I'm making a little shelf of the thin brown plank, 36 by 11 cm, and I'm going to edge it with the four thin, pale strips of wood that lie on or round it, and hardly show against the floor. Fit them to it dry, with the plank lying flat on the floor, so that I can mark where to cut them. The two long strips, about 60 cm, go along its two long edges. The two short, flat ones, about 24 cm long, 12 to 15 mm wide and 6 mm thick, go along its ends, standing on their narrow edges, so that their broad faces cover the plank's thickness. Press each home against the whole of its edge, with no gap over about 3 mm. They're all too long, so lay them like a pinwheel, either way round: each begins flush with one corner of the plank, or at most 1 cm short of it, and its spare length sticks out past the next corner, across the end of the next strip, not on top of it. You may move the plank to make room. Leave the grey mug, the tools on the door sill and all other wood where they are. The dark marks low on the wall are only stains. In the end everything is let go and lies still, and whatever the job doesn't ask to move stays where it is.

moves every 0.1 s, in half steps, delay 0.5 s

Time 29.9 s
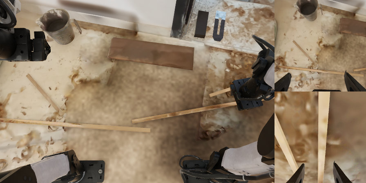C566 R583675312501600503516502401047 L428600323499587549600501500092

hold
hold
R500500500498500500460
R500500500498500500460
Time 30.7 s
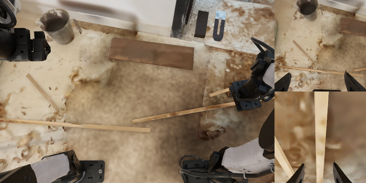C566 R583677312500600501516501401018 L428600323499587549600501500092

hold
hold
R502496502
R502496502
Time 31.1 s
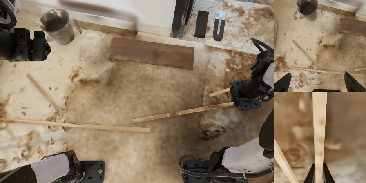C566 R584677311500600500515500401012 L428600323499587549600501500092

R503486508504500500490
R504476515506500501490
R500456534508504501490
R495440556512506499490
R487442577512512499490
R473456587510514499490
R466472585504516502490
R462486582502518502490
R464490584502520502490
R461492588502522502490
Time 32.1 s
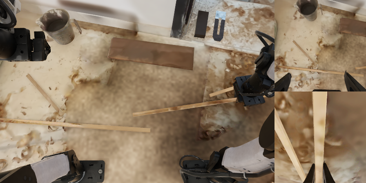C566 R584669319501600504511504401012 L428600323499587549600501500092

R468494565500518502490
R468494565500518502490
R465494570500518500490
R463494586502518500490
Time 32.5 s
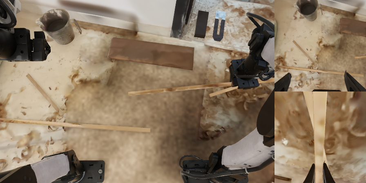C566 R580667331501600504505504400012 L428600323499587549600501500092

R468496565502514500490
R470496565500516500490
R468496569498516500490
R462498586500518498490
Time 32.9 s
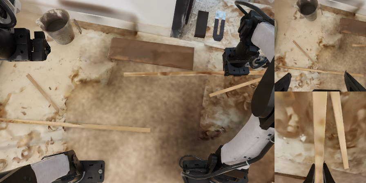C566 R575667344500600503496503400012 L428600323499587549600501500092

R466498562500514498490
R471500561502512498490
R473498559500512498490
R472502565502510498490
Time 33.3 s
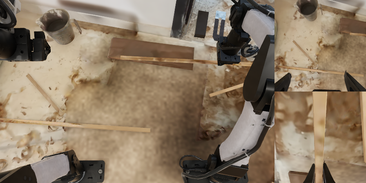C566 R571667355500600501488501401012 L428600323499587549600501500092

R475504541500506498490
R478506534
R480504530500504498490
R478506534
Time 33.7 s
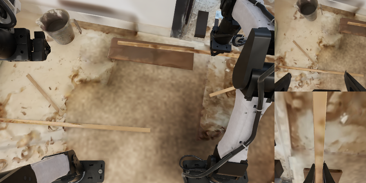C566 R568667366499600501481501402012 L428600323499587549600501500092

R477508525
R479508522
R481506520
R484506518
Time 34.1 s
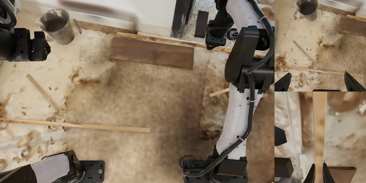C566 R566668371499600501478501402012 L428600323499587549600501500092

R482506518
R482506514
R482504512
R485502508
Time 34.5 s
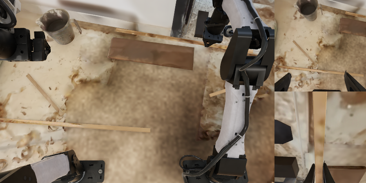C566 R565670374499600501477501403012 L428600323499587549600501500092

R485500504
R486500502
R488500503
R488500503
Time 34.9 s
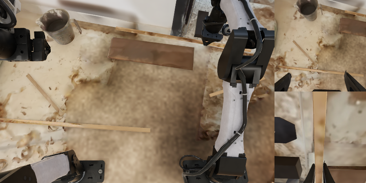C566 R564671377499600501477501403012 L428600323499587549600501500092

R490500503
R494502501
hold
hold
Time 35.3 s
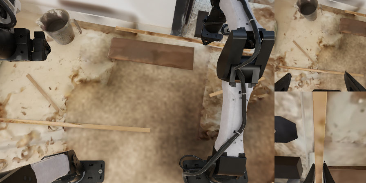C566 R564671377499600501477501403012 L428600323499587549600501500092

hold
hold
hold
R500502498 L498506498500496498460
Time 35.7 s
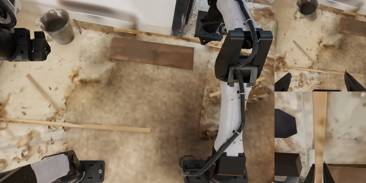C566 R562671377500600501478501402012 L428600323499587549600501500092

R500506498 L495514495498492498460
R500514496 L489532489497482496475
R499522492 L484540482497472494493
R499528490496500500490 L479548473497462492500
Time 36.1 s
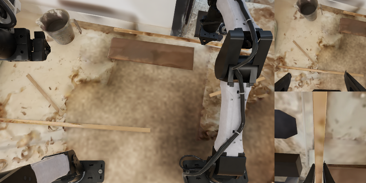C566 R562671377500600501478501402012 L428600323499587548600501500082

R499524488 L471552470497456490500
R497518488498498500490 L470556468495452489500
R496514479496496502490 L468558468495452489500
R494502479 L469558470495452489500
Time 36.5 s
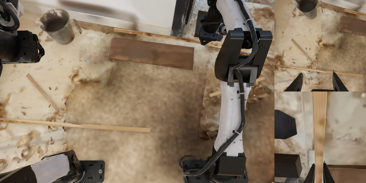C566 R562673377500600500478500402012 L428606322499589545600498507047

R495496477502494500490 L468558468495450489500
R494496469 L469558470495450491500
R492496463 L469558470495450491500
R491496461496496502490 L469558470495450491500
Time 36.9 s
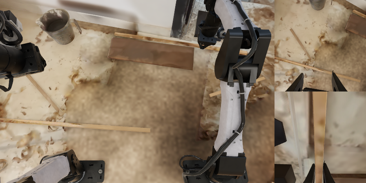C566 R562677375500600498478498403012 L425615318495591542597494525047

R491496459496496502490 L468558468495450491500
R489496454496494502490 L468558468495450491500
R488496450496494502490 L470558468495452491500
R486496446496494502490 L470558468495452491500
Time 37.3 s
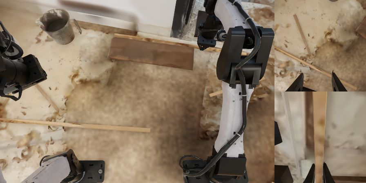C566 R562677374501600501478501402012 L421627313492593535587489549047

R485498442496492502490 L470558468495452491500
R483498440496492502490 L472560468493452491500
R483498440496490500490 L472562468493452491500
R483498440496490500490 L472564468491452491500
